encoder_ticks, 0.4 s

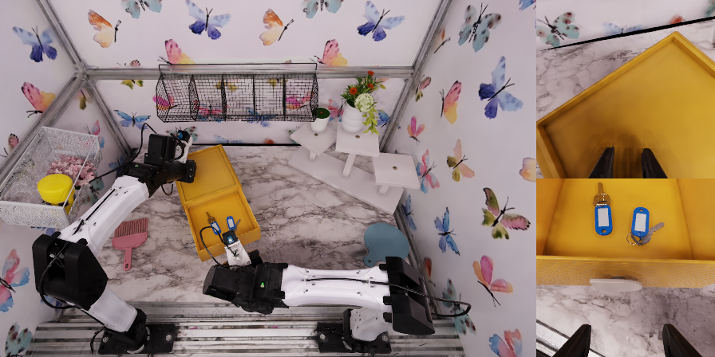R joints 83 85 65 -43 40 45, 159 15 185, 69 26 -68, 40 -91 6, 57. L joints -16 95 84 -33 -1 -1, 451 188 237, 70 -17 -69, -24 -97 -1, 21. Camera -117 -62 893, 62 0 -78, 0 -100 0
2989,3016,2792,1561,2508,2561,57,1863,3124,2999,1674,2039,2042,21

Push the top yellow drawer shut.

2900,3062,2724,1942,2542,2360,58,1865,3135,2983,1636,2043,2042,20
